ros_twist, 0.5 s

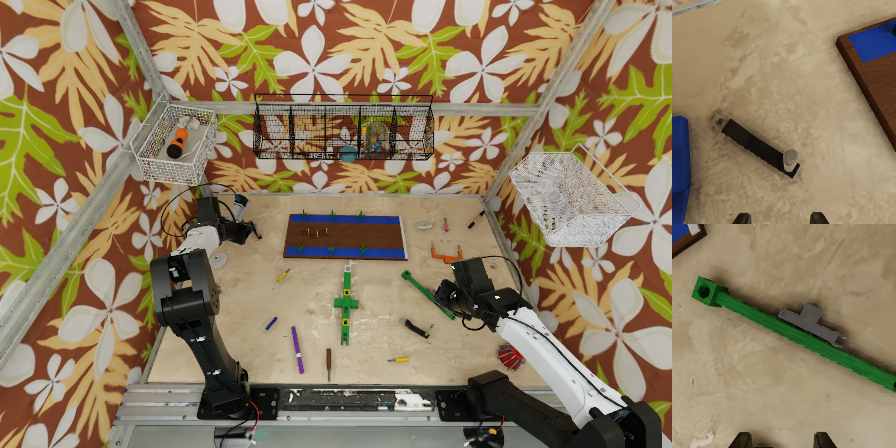R 245 -241 113, 47 9 -88, -39 -87 -30, 30. L 497 365 100, 66 -25 -71, -37 -93 -2, 29. Camera -109 64 874, 63 0 -78, 0 -100 1

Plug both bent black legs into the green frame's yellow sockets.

right_twist: {linear: {x: -0.066, y: 0.040, z: 0.003}, angular: {x: 0.00, y: 0.53, z: -0.31}}
right_gripper: {position: 0.029}
left_twist: {linear: {x: 0.000, y: 0.001, z: 0.000}, angular: {x: 0.00, y: 0.00, z: 0.00}}
left_gripper: {position: 0.029}
